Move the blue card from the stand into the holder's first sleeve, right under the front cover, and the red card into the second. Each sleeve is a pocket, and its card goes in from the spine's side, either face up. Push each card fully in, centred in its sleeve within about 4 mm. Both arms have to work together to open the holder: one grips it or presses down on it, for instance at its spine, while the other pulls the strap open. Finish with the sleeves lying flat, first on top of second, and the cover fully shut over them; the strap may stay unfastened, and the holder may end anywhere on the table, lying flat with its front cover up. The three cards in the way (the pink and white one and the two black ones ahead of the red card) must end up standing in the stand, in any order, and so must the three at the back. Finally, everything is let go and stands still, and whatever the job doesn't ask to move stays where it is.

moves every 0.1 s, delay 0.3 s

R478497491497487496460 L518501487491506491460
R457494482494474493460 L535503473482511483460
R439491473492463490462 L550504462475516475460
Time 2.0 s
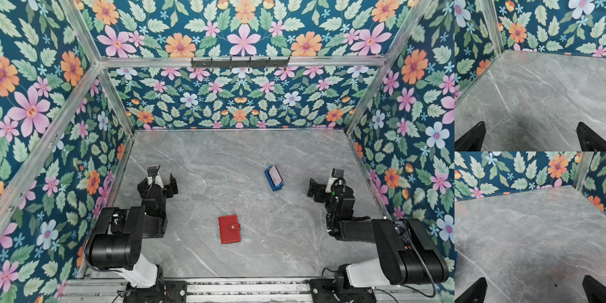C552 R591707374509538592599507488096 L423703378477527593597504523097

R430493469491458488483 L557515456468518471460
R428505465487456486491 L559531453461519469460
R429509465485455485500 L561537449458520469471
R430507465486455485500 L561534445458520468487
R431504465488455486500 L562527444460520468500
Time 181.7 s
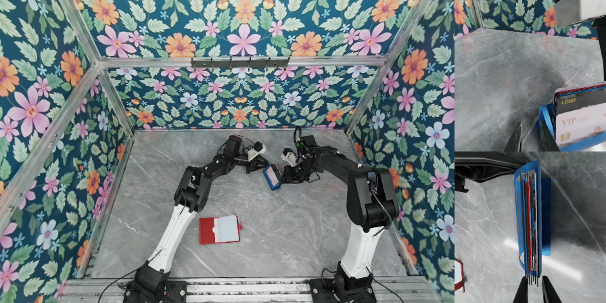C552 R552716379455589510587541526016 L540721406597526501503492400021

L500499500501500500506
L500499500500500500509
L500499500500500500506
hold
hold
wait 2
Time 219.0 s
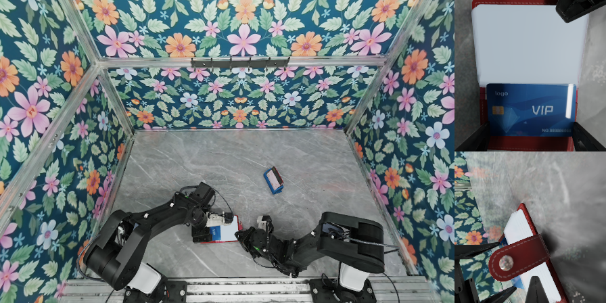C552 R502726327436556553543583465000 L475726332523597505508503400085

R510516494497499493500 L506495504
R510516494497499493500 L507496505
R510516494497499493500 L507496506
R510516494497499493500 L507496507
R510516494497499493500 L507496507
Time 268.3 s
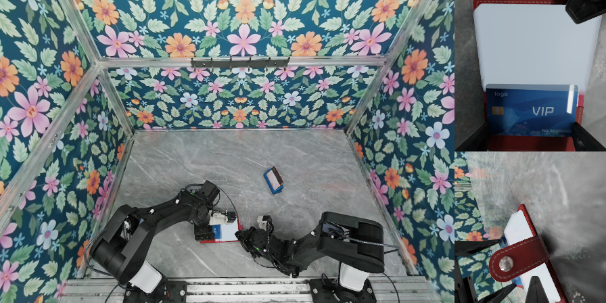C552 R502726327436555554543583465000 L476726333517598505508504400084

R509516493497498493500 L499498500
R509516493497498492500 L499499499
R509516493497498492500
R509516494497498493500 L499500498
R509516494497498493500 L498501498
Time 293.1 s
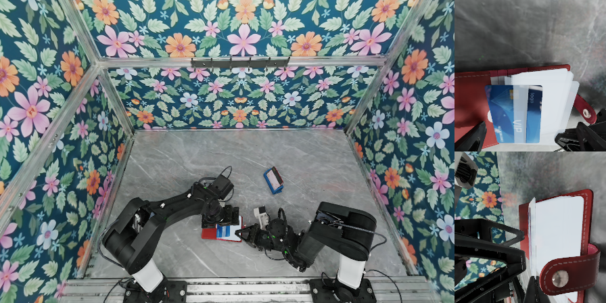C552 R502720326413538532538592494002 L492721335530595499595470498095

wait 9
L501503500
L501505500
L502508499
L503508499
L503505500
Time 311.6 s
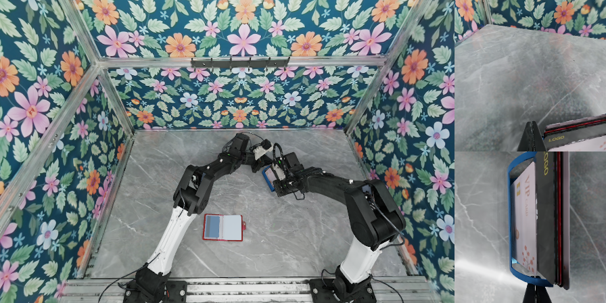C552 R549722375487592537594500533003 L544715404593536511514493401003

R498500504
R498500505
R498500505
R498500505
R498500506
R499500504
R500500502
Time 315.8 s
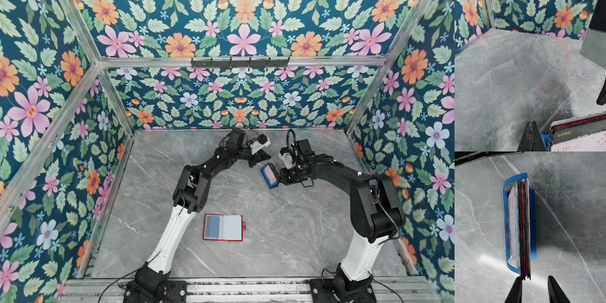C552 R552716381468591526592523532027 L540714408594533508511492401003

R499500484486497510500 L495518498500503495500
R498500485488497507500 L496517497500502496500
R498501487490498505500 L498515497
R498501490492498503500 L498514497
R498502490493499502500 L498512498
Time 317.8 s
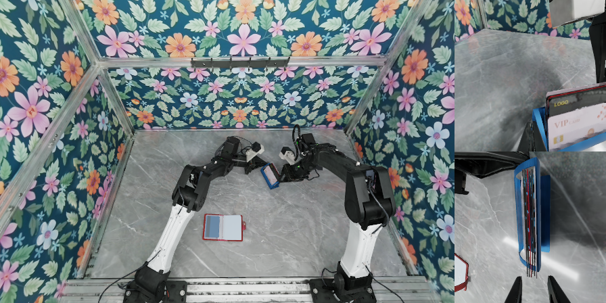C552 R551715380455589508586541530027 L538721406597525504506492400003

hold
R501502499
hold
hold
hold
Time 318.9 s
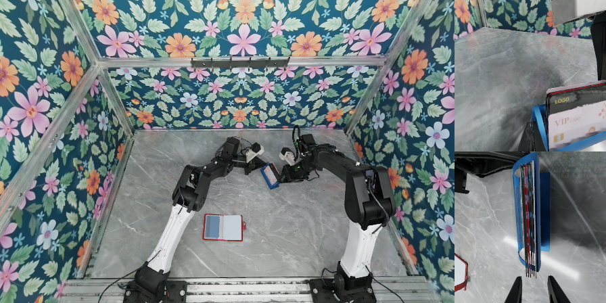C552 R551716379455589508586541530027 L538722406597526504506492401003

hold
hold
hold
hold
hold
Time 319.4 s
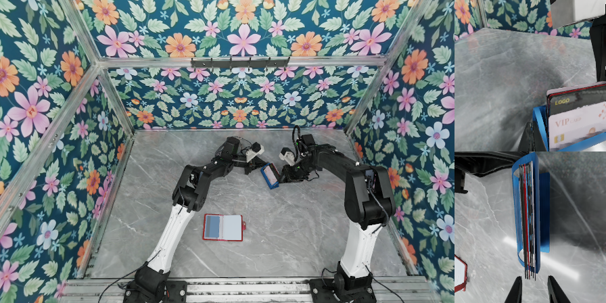C552 R551717379455589508586541530027 L538722406597526504506492401003

hold
R500500500500500500485
R500500500500500500485
R500500500500500500491
hold
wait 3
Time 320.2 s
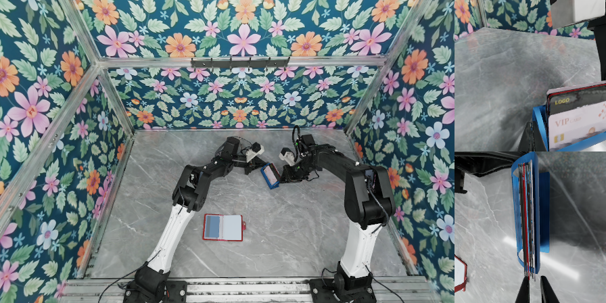C552 R551717379455589508586541530013 L538722406597526504506492401003

hold
hold
hold
R500500500500500500508
R500500500500500500508
R500500500500500500505
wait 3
R500500500500500500493
R500500500500500500493
R500500500500500500495
hold
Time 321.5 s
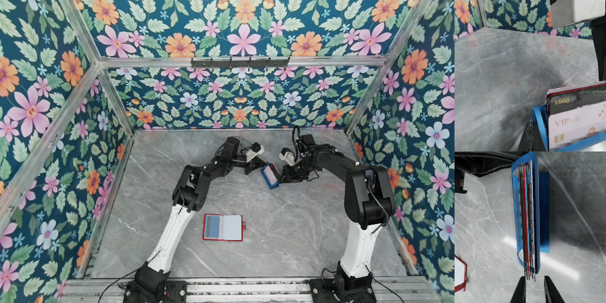C552 R551717379455589508586541530018 L538722406597526504506492401003

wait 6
L500500500500500500507
L500500500500500500507
L500500500500500500511
L500500500500500500507
hold
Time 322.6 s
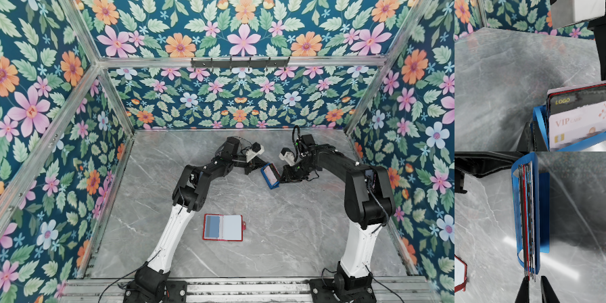C552 R551717379455589508586541530013 L538722406597526504506492401008

hold
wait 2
L500500500500500500506
L500500500500500500506
L500500500500500500509
L500500500500500500506
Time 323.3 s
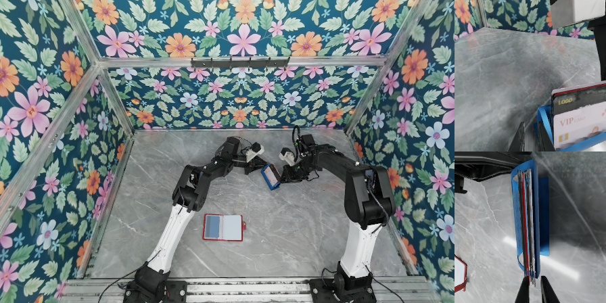C552 R551717379455589508586541529013 L538722406597526504506492401017

hold
hold
hold
hold
R500500500500500500507
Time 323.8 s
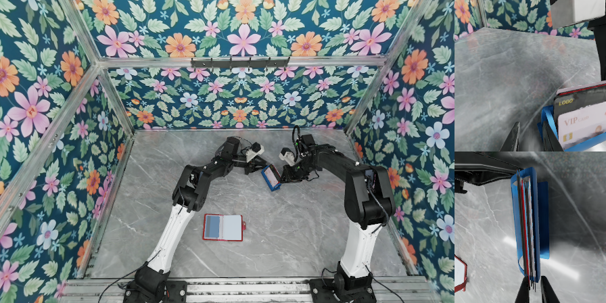C552 R551717379455589508586541529013 L538722406597526504506492401026

R500500500500500500507
R500500500501500500505
hold
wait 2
R502498495500498500500
R504498491500497500500
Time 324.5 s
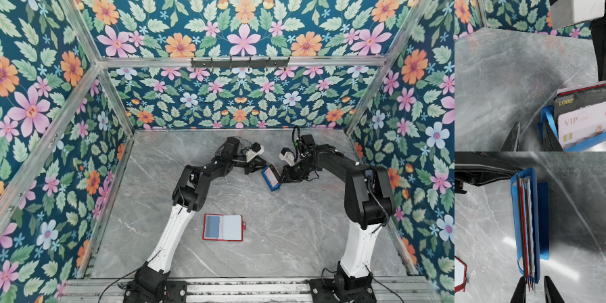C552 R551717379455589508586541530020 L538722406597526504506492401026

R505497489501497500500
R505495491501496500500
R504490494503496500500
R500485498504497500500
R496483498504498501500
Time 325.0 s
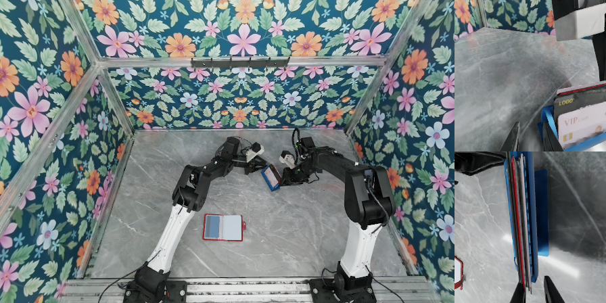C552 R552720376455589504586542529020 L538722406597526504506492401026

R496484498504498501500
R496485499504498501500
R494486498503498500500
R494487499
R495487500
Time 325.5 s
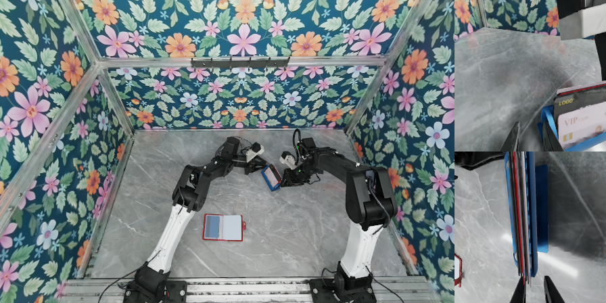C552 R552719376455589505586541531020 L538722406597526504506492401026

R497487501
R498487502
R498487502503500500500
R498487502503500500500
R498488502
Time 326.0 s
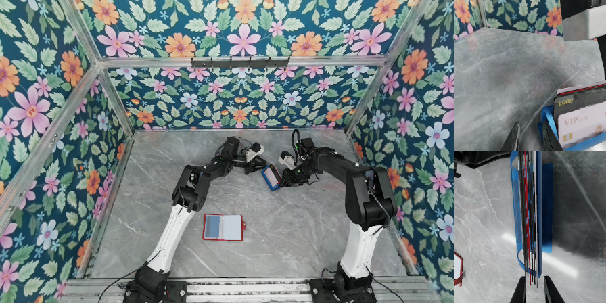C552 R551718376455589505585541532020 L538722406597526504506492401026

R498490502
R499494502
R500498502
hold
hold
hold
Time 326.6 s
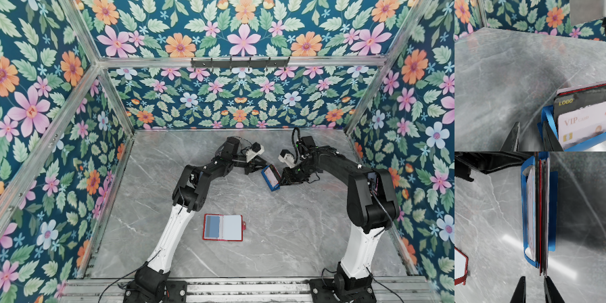C552 R550715376455589507585541533020 L538722406597526504506492401026

R500501501500500500490
R500500501500500500490
R500501501500500500494
hold
hold
hold
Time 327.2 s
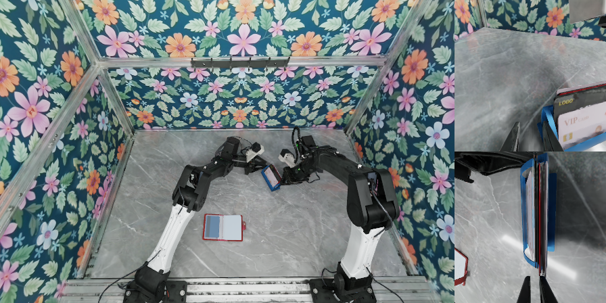C552 R550715376455589507585540533011 L538722406597526504506492401026

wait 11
L500500500500500500505
L500500500500500500505
L500500500500500500508
L500500500500500500505
L500500500500500500507
L500500500500500500505
hold
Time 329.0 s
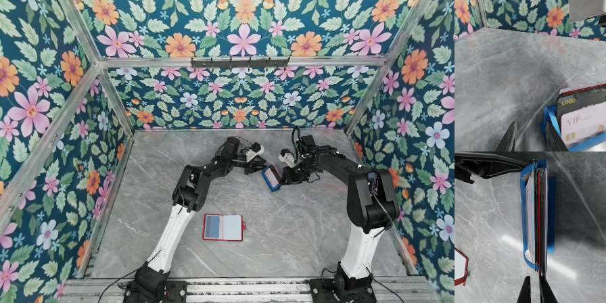C552 R550715376455589507585540533011 L538722406597526504506492401035

hold
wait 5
L500500500500500500506
L500500500500500500506
L500500500500500500509
L500500500500500500506
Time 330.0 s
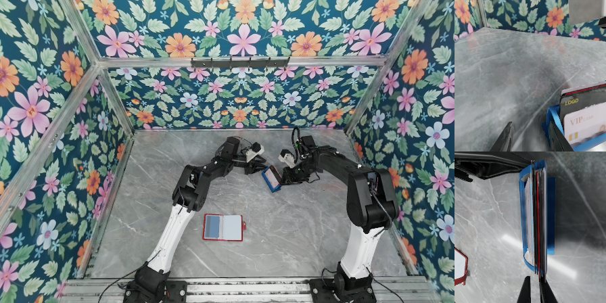C552 R551715376455589507585540533011 L538721406597526504506492401041

hold
hold
hold
hold
L499500500500500500506
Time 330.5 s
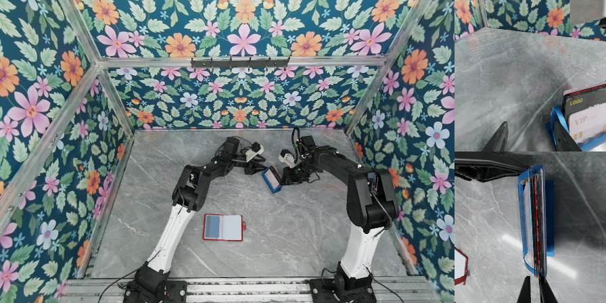C552 R551715376455589507585540533011 L537721406597526504506492401050

L500500500500500500506
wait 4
R501500499
hold
R502500499
R503501498
R502501498
R501501498
R501500498
R501500498
R501500498
R501500498
R501500498
hold
hold
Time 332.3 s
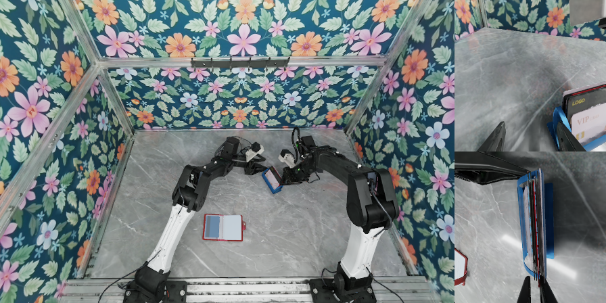C552 R551716376455589507585540533011 L537721406597526504506492401055

hold
hold
L500500500500500500488
L500500500500500500488
L500500500500500500493
hold
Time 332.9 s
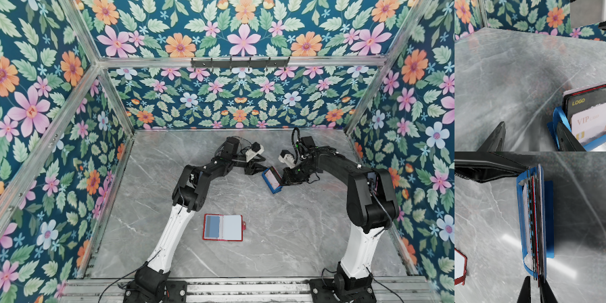C552 R551716376455589507585540533011 L537721406597526504506492401051

hold
hold
R500499500500500501489 L500500500500500500463
R500499500500500501489 L500500500500500500463
L499500500500500500481
hold
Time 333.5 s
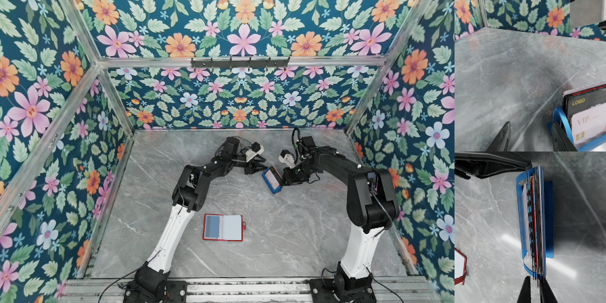C552 R551716376455589507585540533001 L537721406597526504506492401026

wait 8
R501495501
R503490501
R505486503
R506481505
R504482507
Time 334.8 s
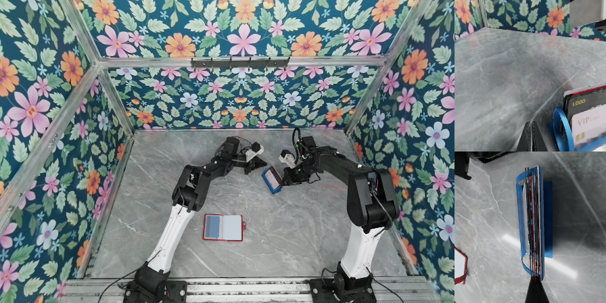C552 R551716375454589506585541533000 L537721406597526504506492401004

R502486506
R501490504
R500492504
R500492505
R500492505
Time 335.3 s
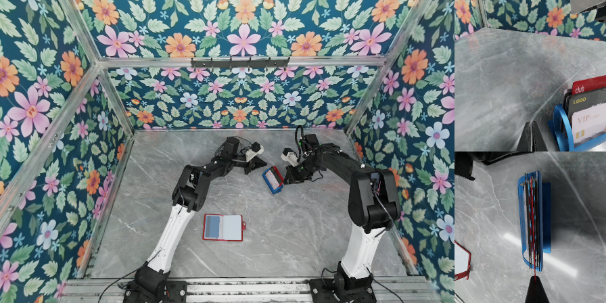C552 R553713376454589505585542532000 L537721406597526504506492401004

R500493505
R500495504
R500497502
hold
hold
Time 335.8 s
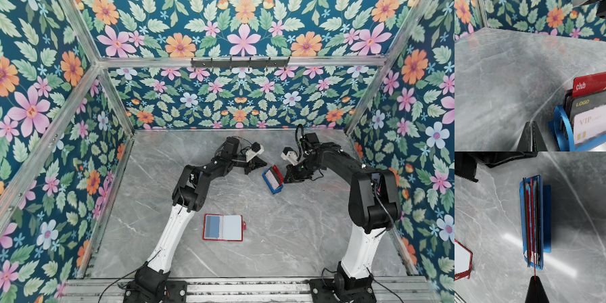C552 R552711377454589507585541533000 L537722406597526504506492401004

hold
R502495501 L494492497500500500496
R505490502 L487484495
R508481504 L480473487501500501500
R511475504 L475456485504500502500
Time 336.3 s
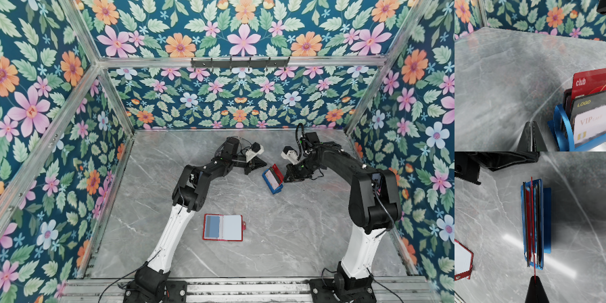C552 R552711377454589507585541533000 L537722405596526504506491401000

R510475502500500499500 L474450479507500503500
R508478499 L477453474507500504500
R506482497499499498500 L478465469506500505500
R504488497 L483480476504500505500
R503492499501500497500 L482486477504499507540
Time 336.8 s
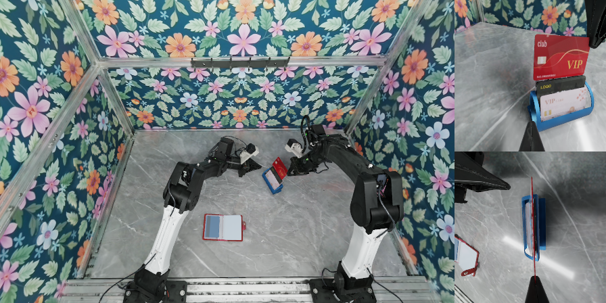C552 R556701380454588510585540534000 L528713396595530503507489401000

R501496501503502495500 L480486476504498508540
R500496504505502494500 L476483470503498509540
R500499503504503495500 L481481479504498507540
R491503493501504500500 L481482480505498507540
R483507482498505505500 L478487476504498508531
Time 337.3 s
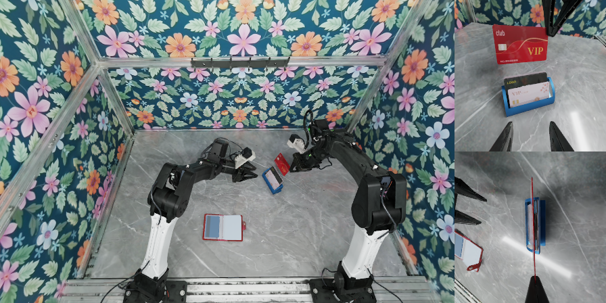C552 R557696381456589512586537535000 L522707383593537502506490401045

R476509473496506508500 L474491468502498509515
R478506480497505508500 L480490478502498507506
R475504481497505510500 L480489478503498507500
R473504480496506512500 L478492475503498509500
R469507472495506514500 L473494466502498510500
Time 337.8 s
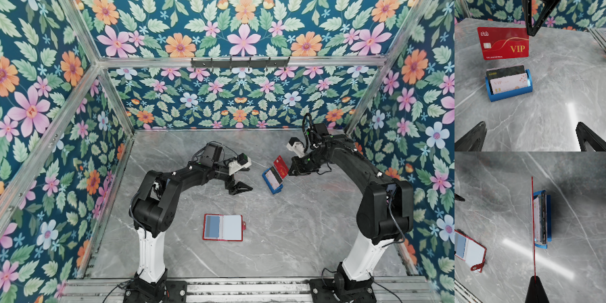C552 R553696374454588514586540532000 L515700371590543503506493400095

R474505479496505512500 L480493476502498508500
R473503480496506513500 L480494477502498508500
R472503480496507513500 L478498474502498509500
R468506472495507515500 L473500465501498511500
R474504480496505512500 L479498475501498508500
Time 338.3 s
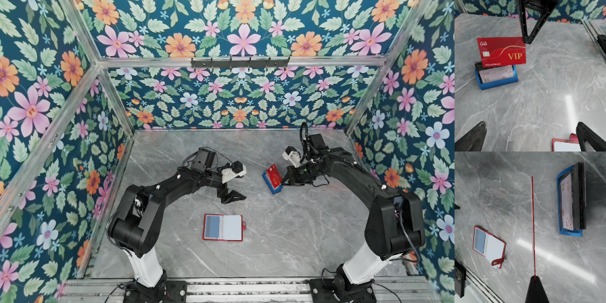C552 R545696365444582514582551526000 L508695361587548505507497400095

R474502481496506513500 L485499483501499507500
R471502480496506514500 L490506487500499507500
R469506472495506515500 L491510485499499507500
R468503472495506515500 L496509489500499506500
R470501479496507515500 L501507495502499504500
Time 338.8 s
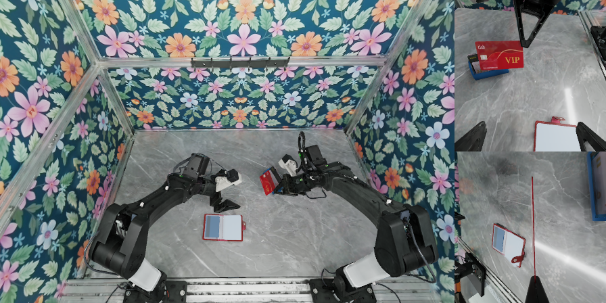C552 R536697354435574514576563518000 L502693351584555506508498400095

R473500484496507513500 L506507499502499503500
R477500488497506512500 L506507500
R481500491497505510500 L506504503
R486501495498504507500 L504503504
R488501496498503506500 L505505504
